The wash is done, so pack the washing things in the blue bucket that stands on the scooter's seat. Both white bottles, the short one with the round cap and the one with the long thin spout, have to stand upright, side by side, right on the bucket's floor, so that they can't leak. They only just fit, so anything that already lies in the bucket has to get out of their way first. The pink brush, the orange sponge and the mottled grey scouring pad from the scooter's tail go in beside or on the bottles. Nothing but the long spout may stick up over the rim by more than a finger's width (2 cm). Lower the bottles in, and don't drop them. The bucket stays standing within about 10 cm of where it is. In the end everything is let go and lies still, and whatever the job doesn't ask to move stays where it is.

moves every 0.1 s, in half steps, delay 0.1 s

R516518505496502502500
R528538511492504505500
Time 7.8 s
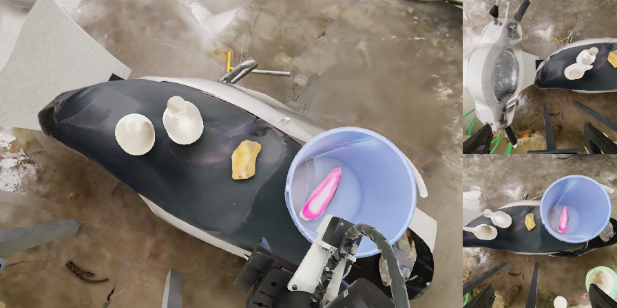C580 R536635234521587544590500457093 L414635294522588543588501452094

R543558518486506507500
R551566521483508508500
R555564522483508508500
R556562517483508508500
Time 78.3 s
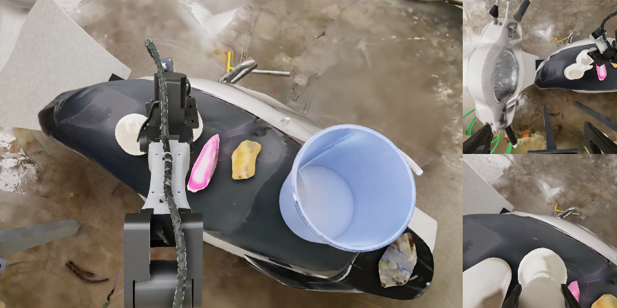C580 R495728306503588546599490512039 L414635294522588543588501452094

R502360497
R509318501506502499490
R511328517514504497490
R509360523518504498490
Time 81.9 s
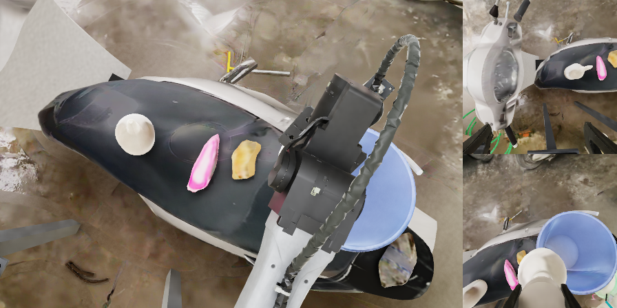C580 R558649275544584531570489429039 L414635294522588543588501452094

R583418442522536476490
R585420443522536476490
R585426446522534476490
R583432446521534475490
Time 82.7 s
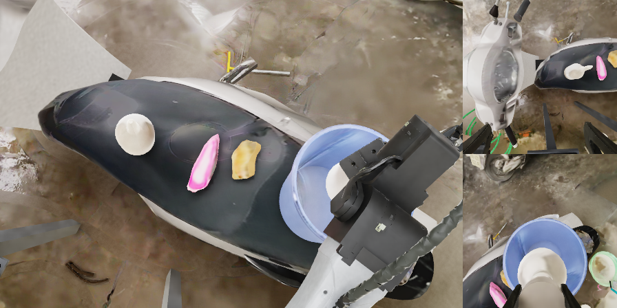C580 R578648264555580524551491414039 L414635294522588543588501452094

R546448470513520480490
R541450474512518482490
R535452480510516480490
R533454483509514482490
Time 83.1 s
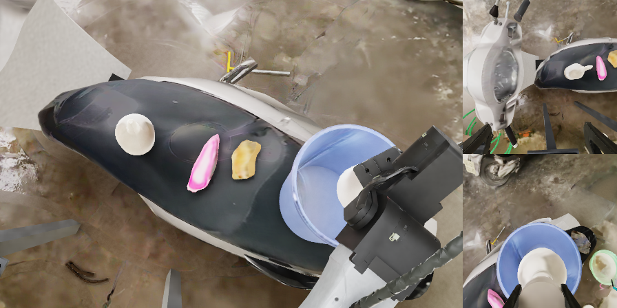C580 R582648260557579522546492412039 L414635294522588543588501452094

R534454484509514482490
R535456482509514482490
R537456483509514482490
R532452487509512482490
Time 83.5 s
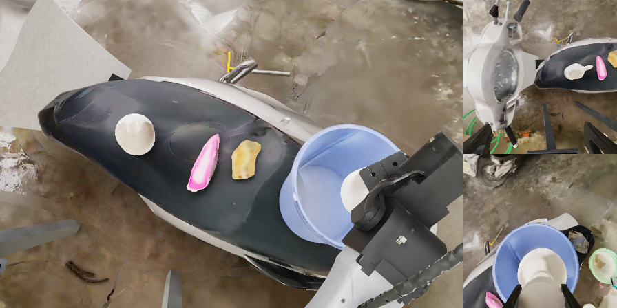C580 R585649259557580520544491411039 L414635294522588543588501452094

R527450491510512480490
R522448495510510480490
R519444496510510480490
R519446496510510480490
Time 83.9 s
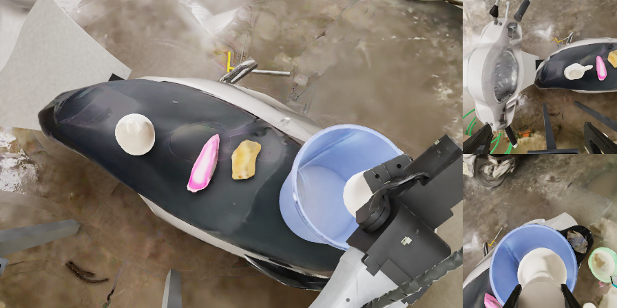C580 R586649258557580520543491410039 L414635294522588543588501452094

R519446493510510480490
R518448495509508482490
R510452495510506485490
R506460494507504490490
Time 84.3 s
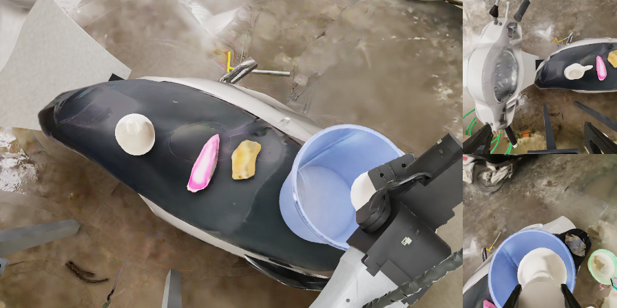C580 R588646258562576519540491409039 L414635294522588543588501452094

R499470494506502494490
R494476494
R494484494
R496492495
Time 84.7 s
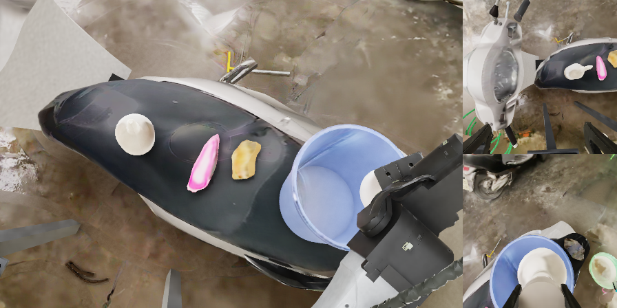C580 R589643258564574520538492408039 L414635294522588543588501452094

R497500498
R498506499
R498506499
R498506499
R498506499
R497506501
R497506501
R496506502
R496506502
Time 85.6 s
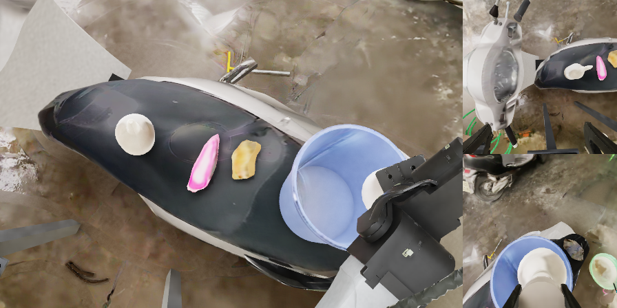C580 R589642257565573520538492408039 L414635294522588543588501452094

R498504503
R498504503
R500528500
R504550498
R510574495498498503490
R518578498498500503490
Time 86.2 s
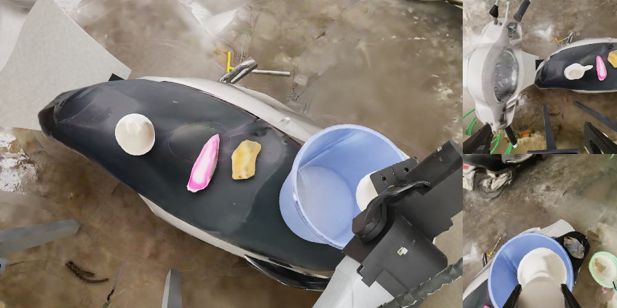C580 R588649256562576519539491408039 L414635294522588543588501452094

R527574503500500500490
R529570507500498500490
R530576510499498502490
R528582509498496503490
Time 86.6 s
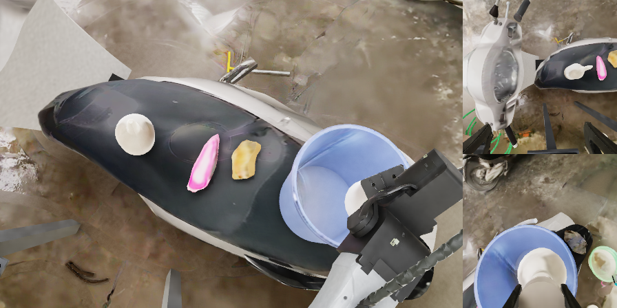C580 R590660254560578517538491408039 L414635294522588543588501452094

R530596510496496507490
R527614510492496512490
R525624509489496514490
R522626507489496514490
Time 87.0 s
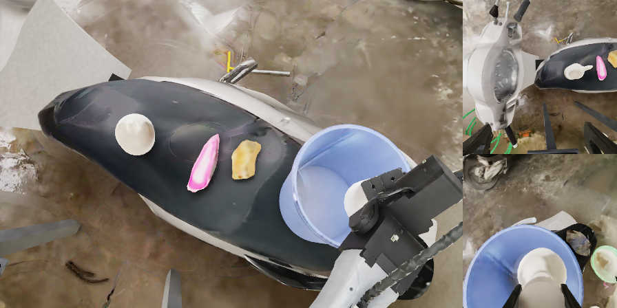C580 R594670255558580517537492408039 L414635294522588543588501452094

R518626505489496514490
R518622502490496512490
R514622500491498511490
R511624498491498511490
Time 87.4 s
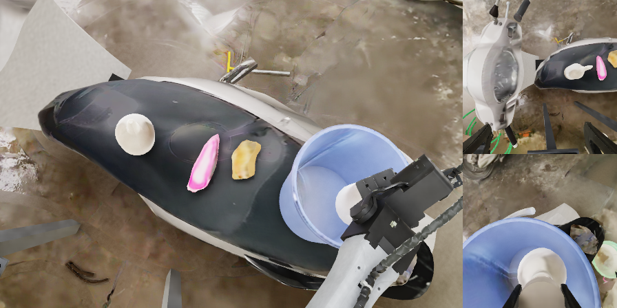C580 R596683255554583514538491408039 L414635294522588543588501452094

R508624495492496509490
R504616493493496507490
R502596494494496506490
R502584494495496504490
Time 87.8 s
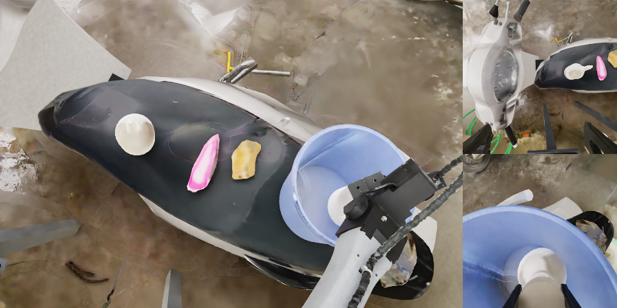C580 R597696253552584512538490408039 L414635294522588543588501452094

R502576497495496504490
R501572496495496504490
R497574493494496506490
R495574490493498507490
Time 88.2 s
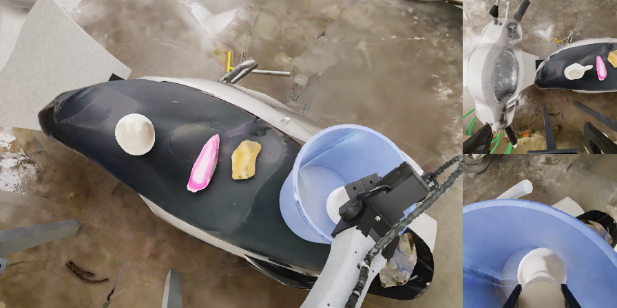C580 R598699254553583514538491408039 L414635294522588543588501452094

R493572488493498507490
R493568488493498507490
R494566487491498506490
R494566487491498506490
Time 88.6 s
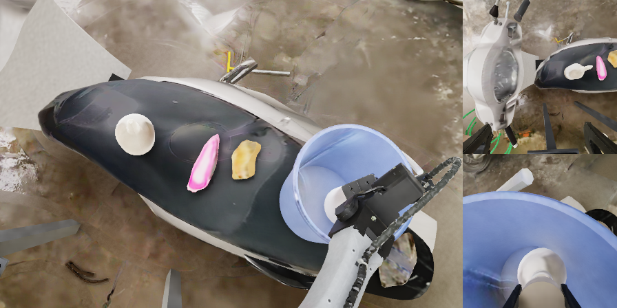C580 R598702254553584514538491408039 L414635294522588543588501452094

R494570487491498506490
R494566487491498506490
R494560484491498506490
R494554484491498506490
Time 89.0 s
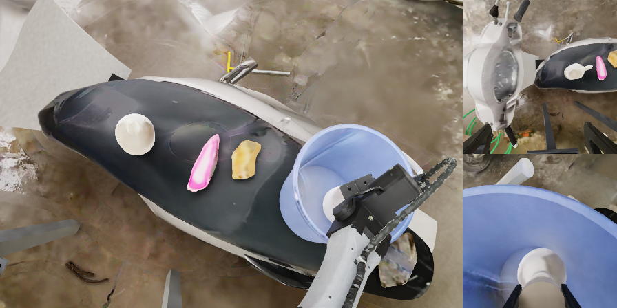C580 R598705254553584515539492408039 L414635294522588543588501452094

R494550484491498506490
R494548487491498506490
R494548487491498506490
R494546487491498506490
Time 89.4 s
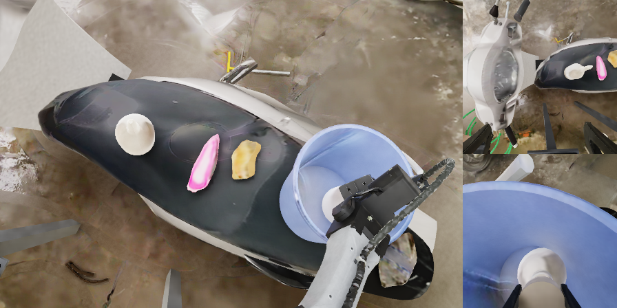C580 R598707254552584515539492408039 L414635294522588543588501452094

R494534487492500505490
R497514491
R496504495
R496504495
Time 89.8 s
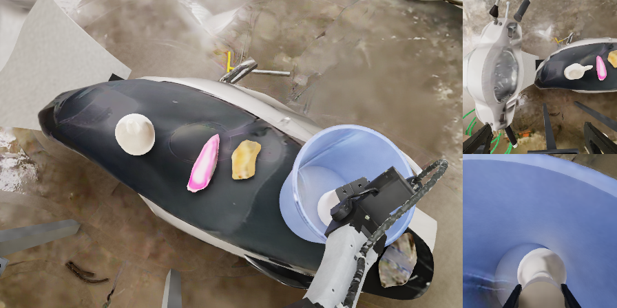C580 R597710253551585513540490409039 L414635294522588543588501452094

R496504495
R496504495
R496504495
R496504495
R498504496
R498504496
R496504495
R498504496
R498504496497500501526
R498504496497500501526
R498504496497500501524
R493504503
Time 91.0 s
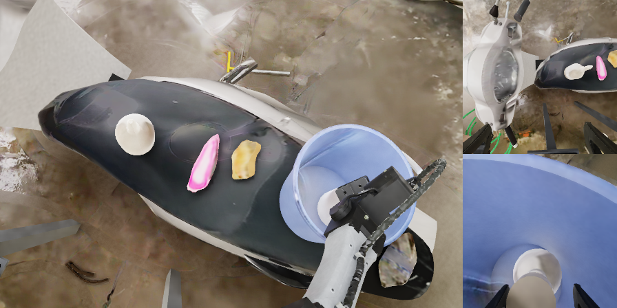C580 R598710251553584511539487409063 L414635294522588543588501452094

R493504507504498505500
R493504507504498505500
R488490507504498505500
R484474506504498505500
R480454506504498505500
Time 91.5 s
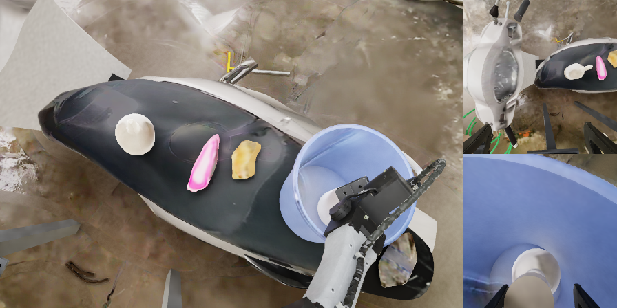C580 R597711251552585510539487409063 L414635294522588543588501452094

R478434507
R475408513506498502500
R470390521508496498500
R456384531508490498500
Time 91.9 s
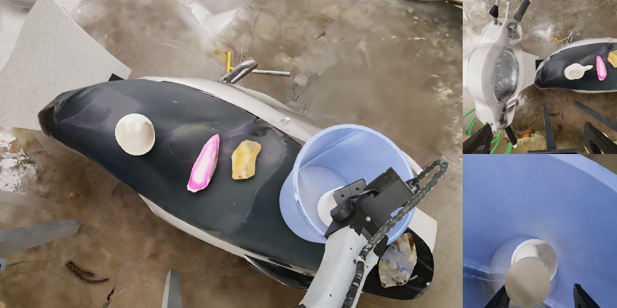C580 R594705250549587509540486409063 L414635294522588543588501452094

R441386536508484498500
R427400536507480500500
R419412536506478502500
R439436525505484503500
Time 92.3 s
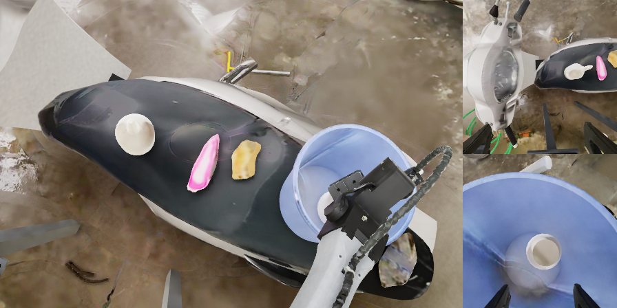C580 R585692255549586515547488413063 L414635294522588543588501452094

R433452519504482505500
R427462517501480506500
R409460522503474507500
R402454529504470505500
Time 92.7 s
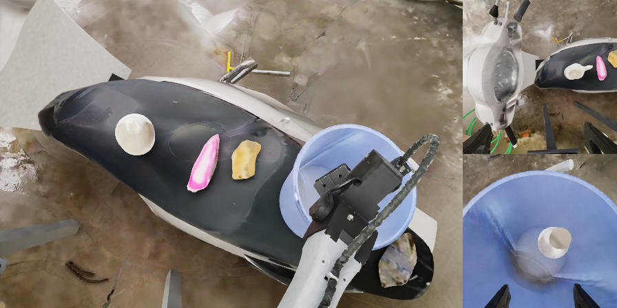C580 R576688258546587518555489417063 L414635294522588543588501452094

R402456527507470504500
R402464522505470503500
R401472520504468505500
R401474520504468505500
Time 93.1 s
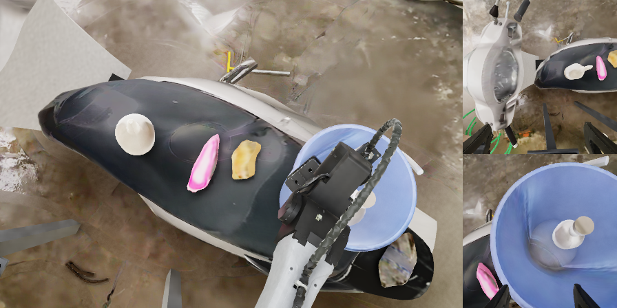C580 R563685261541588525565490425063 L414635294522588543588501452094

R401476520507468504500
R400478518507468504500
R400480518509466504500
R403480521511466502500
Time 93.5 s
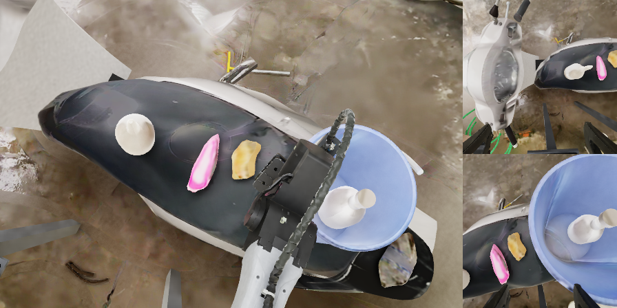C580 R547685264534589531578492438063 L414635294522588543588501452094

R405482522512466503500
R405480524513466502500
R406482527515466503500
R404484526515466503500
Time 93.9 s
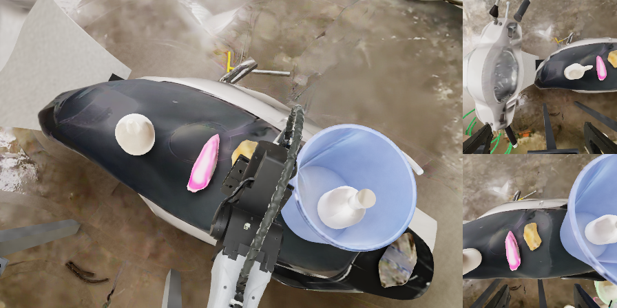C580 R532686265527589537587494452063 L414635294522588543588501452094

R405486524517466504500
R405488524517466504500
R406488527517466504500
R407488530517466504500
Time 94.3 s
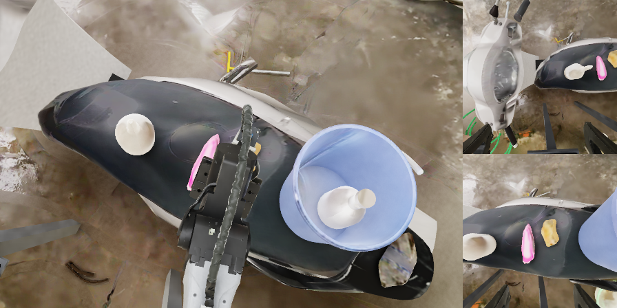C580 R518688267518588543594497467063 L414635294522588543588501452094

R407490530517468504500
R405492529517468504500
R407492530516468505500
R407494533517470506500
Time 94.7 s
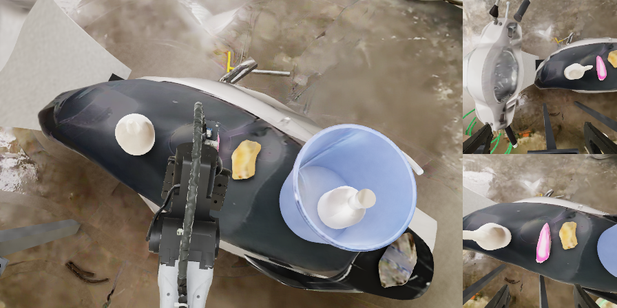C580 R504691269510587548598498482063 L414635294522588543588501452094

R408498536516472505500
R408508536513472506500
R408520538510472507500
R416526538507474507500
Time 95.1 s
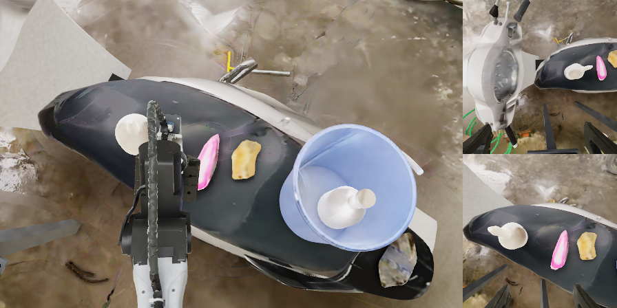C580 R491693274502585553600500496063 L414635294522588543588501452094

R438518529507482507500
R447512530508484505500
R452508533508486505500
R452512533507486504500
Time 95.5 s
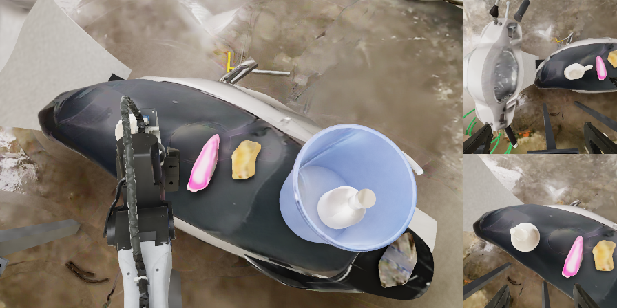C580 R484697276497585553600501503063 L414635294522588543588501452094

R456510531507486504500
R464498534508488505500
R469490537513490506500
R472490536511490505500
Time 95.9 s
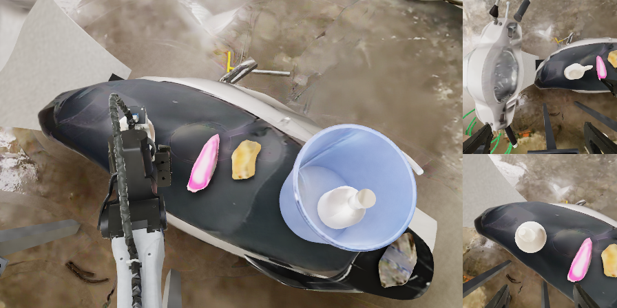C580 R480702278495586551600501507063 L414635294522588543588501452094

R473492535510490507500
R472492532508490505500
R472492532508492505500
R473490530508492505500
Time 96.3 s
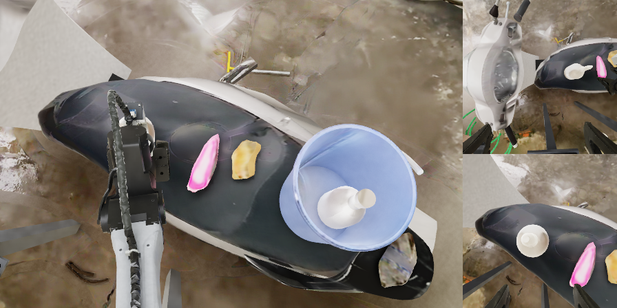C580 R479704280494585552600502509063 L414635294522588543588501452094

R475488527508492505500
R478484524508494505500
R480482520508494505500
R480480520508494505500
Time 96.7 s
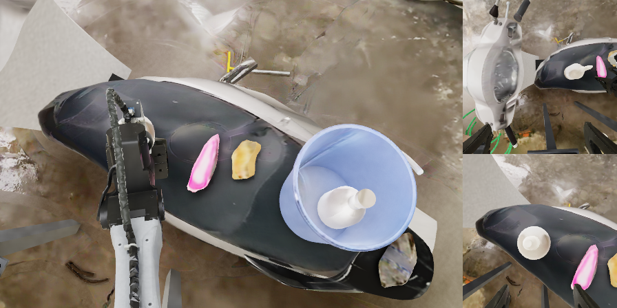C580 R479705281493585552599502510063 L414635294522588543588501452094

R480482520508494505500
R481482519507494504500
R485484516507496504500
R489490510
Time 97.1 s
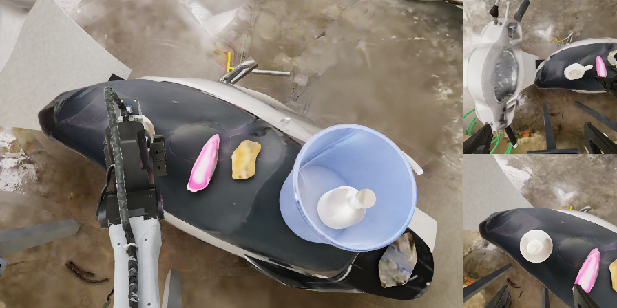C580 R477703283491583554599503512063 L414635294522588543588501452094

R495498504
hold
hold
hold
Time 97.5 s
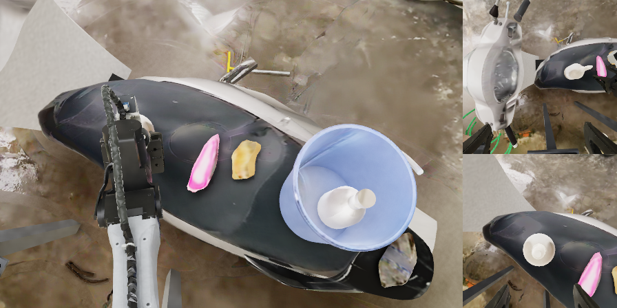C580 R476703284490583555599504513063 L414635294522588543588501452094

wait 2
R496516509
R491534521500498500500
R489548531
R488550537500496500500
R488540537
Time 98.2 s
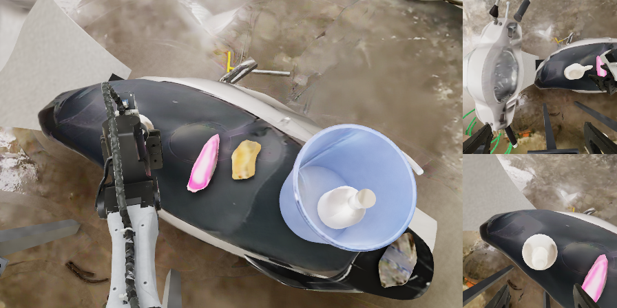C580 R475711286490584553599504513063 L414635294522588543588501452094

R489530538506496502500
R492522531506496502500
R494520524
R497512519
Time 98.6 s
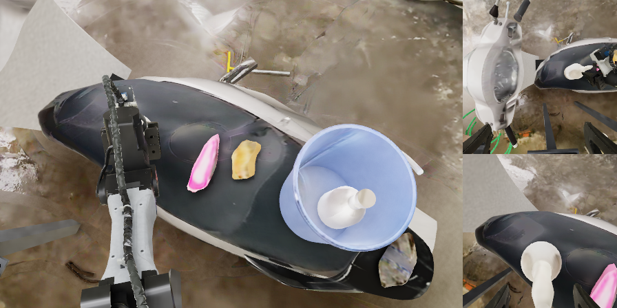C580 R473716291488584553599504515063 L414635294522588543588501452094

R498506513
R499502509
R501502506
R501502503501500498460
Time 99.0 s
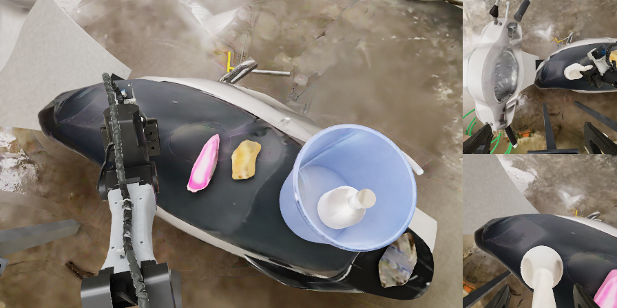C580 R473717293488583555599504515063 L414635294522588543588501452094

R502502501500500500460
R502502501500500500460
R502502501500500500476
R502502501498500499483
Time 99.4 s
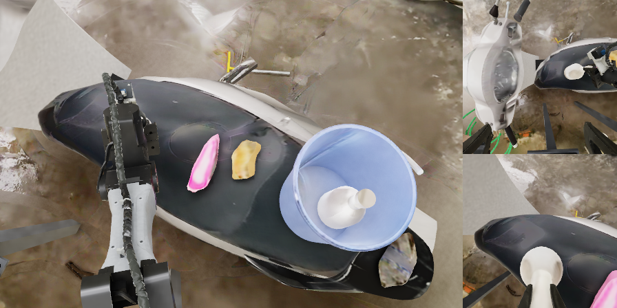C580 R473717293488583555599504515018 L414635294522588543588501452094

R502502501498500499483
R502502501500500500483
R503490499
R503476499
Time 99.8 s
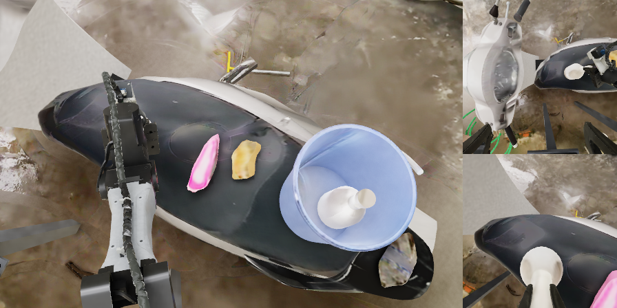C580 R473717293488583554599504515018 L414635294522588543588501452094

R502456497
R504434498
R507396497
R508358498504502501490
R512318508512504500490
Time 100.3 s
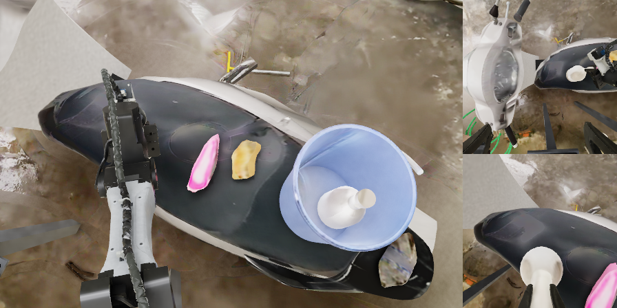C580 R473714290489587548599504515018 L414635294522588543588501452094

R509342515516504501490
R515340507516504501490
R523348494510506499490
R534336484507508497490
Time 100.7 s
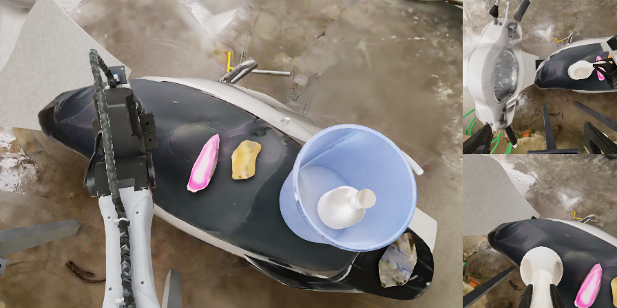C580 R473694292488585552599504515018 L414635294522588543588501452094

R531360489510508499490
R538348489513510499490
R544344483512510496490
R557332478510514495490
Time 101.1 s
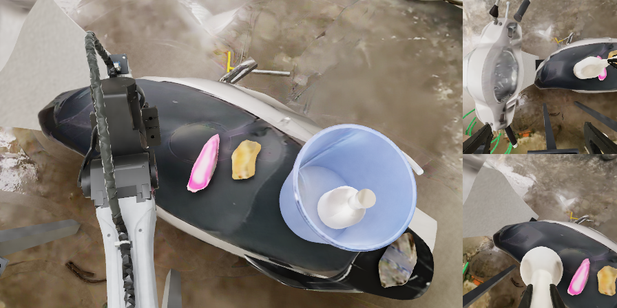C580 R476679292490585552599504513018 L414635294522588543588501452094

R549358479515512495490
R554352475516514494490
R561354468513514494490
R574340467512518493490
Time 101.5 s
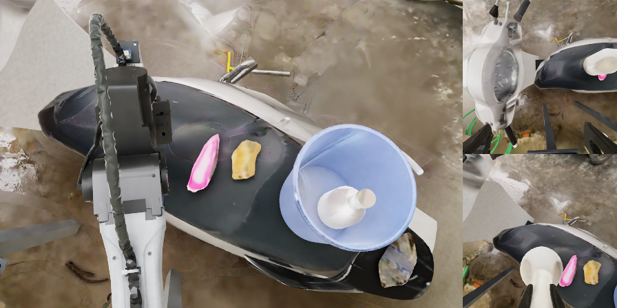C580 R482662291494584554600502508018 L414635294522588543588501452094

R563368472513516494490
R571376465513518492490
R577386455508518491490
R593378448508522491490
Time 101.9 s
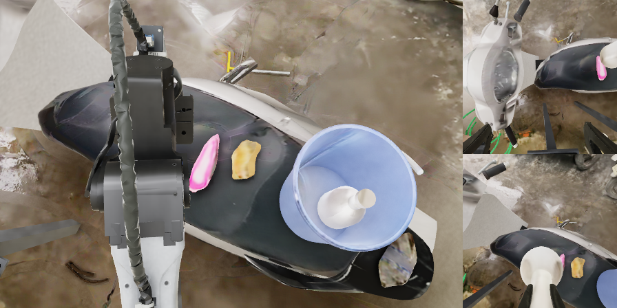C580 R490647290499582557600500502018 L414635294522588543588501452094

R609376454512526489490
R604406458509526489490
R591436459504524491490
R584458462500522493490
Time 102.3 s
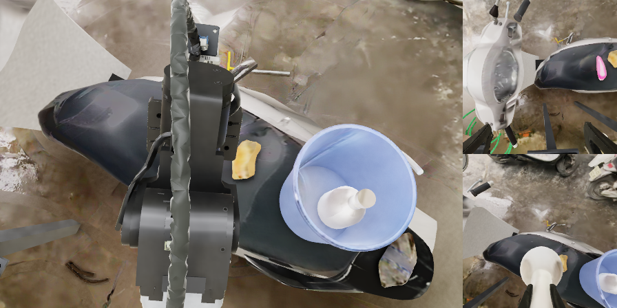C580 R507630285510579561599497488018 L414635294522588543588501452094

R585462465502522494490
R588460464505524492490
R591458463508524491490
R589462465509524489490
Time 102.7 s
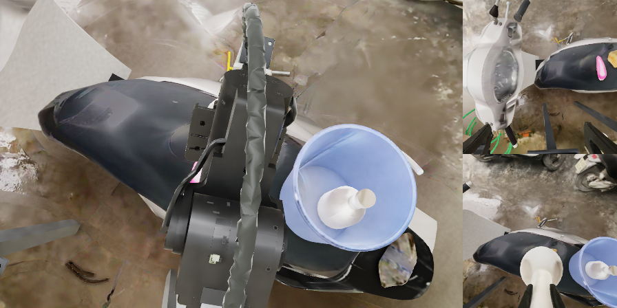C580 R520629281517581557597495478018 L414635294522588543588501452094

R591462466509524489490
R592468469510524488490
R592472469512524489490
R591478471512522489490
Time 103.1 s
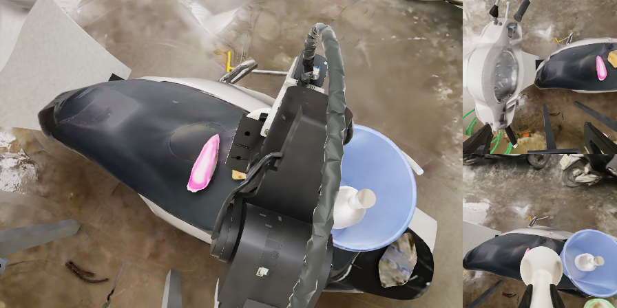C580 R533629276524581554594494467018 L414635294522588543588501452094

R591482471513522487490
R588480471514522485490
R584474473517522485490
R561458480520516484490
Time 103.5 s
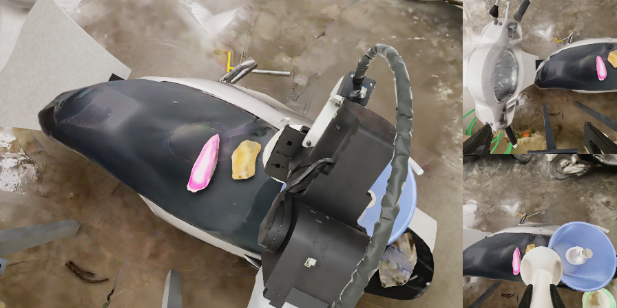C580 R545635273529583548591493458018 L414635294522588543588501452094

R554452480521514483490
R548450481521512483490
R547454478518514483490
R545450479518512483490
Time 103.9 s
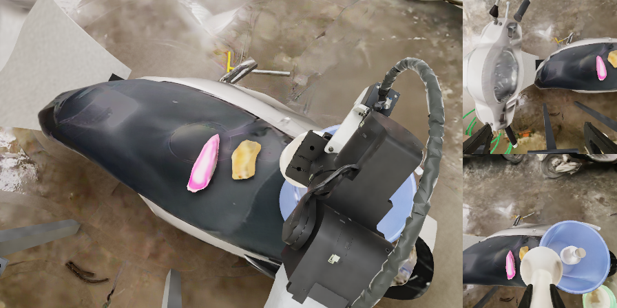C580 R553638271533582546587492452018 L414635294522588543588501452094

R538448482518512483490
R533450483518510483490
R528452482517510485490
R528450482517510485490
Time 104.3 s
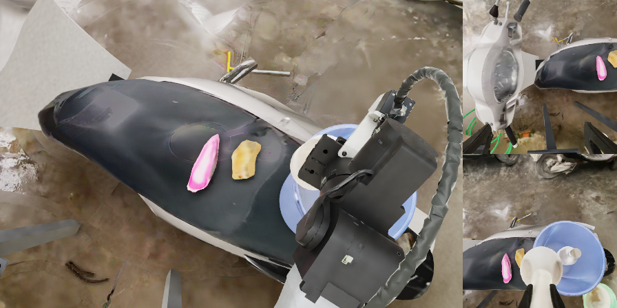C580 R557640270535582545586491449018 L414635294522588543588501452094

R526444481517510485490
R528444482517510485490
R525446483517508485490
R520448484514508485490
